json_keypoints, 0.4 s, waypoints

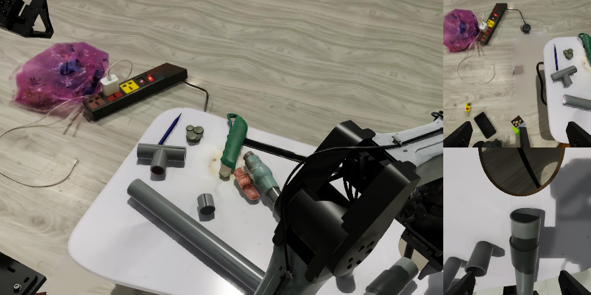R 302 -380 85, -14 8 -99, -37 -93 -2, 82. L 276 273 307, 50 -1 -87, 0 -100 2, 95. Camera -207 -337 817, 59 31 -75, 47 -88 0
{"right": {"points": [319.3, -388.9, 203.0, 321.4, -332.2, 85.5, 283.2, -427.0, 83.6]}, "left": {"points": [215.6, 274.5, 411.3, 275.7, 215.4, 308.4, 275.8, 330.0, 306.6]}}

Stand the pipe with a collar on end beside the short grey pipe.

{"right": {"points": [326.0, -399.1, 136.8, 318.0, -340.7, 20.2, 282.7, -437.6, 19.8]}}
